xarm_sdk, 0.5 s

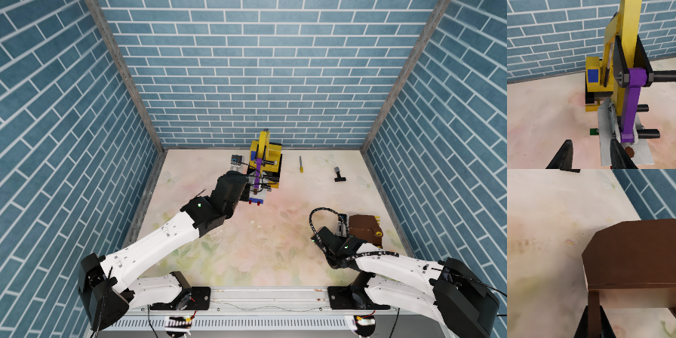R 202 -304 69, 64 -50 -59, -33 -86 38, 8. L 316 104 294, 90 -18 -41, -20 -98 -1, 36. Camera -130 62 874, 64 -1 -77, 0 -100 1
right.set_servo_cartesian([202.0, -303.9, 68.5, 146.7, -45.5, 4.4])
right.set_gripper_position(73)
left.set_servo_cartesian([316.5, 103.8, 294.5, -178.3, -65.9, -13.1])
left.set_gripper_position(329)

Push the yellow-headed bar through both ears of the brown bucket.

right.set_servo_cartesian([190.5, -258.5, 82.5, 138.7, -27.8, 27.3])
right.set_gripper_position(0)
left.set_servo_cartesian([316.4, 104.0, 294.4, -178.5, -65.9, -12.9])
left.set_gripper_position(330)
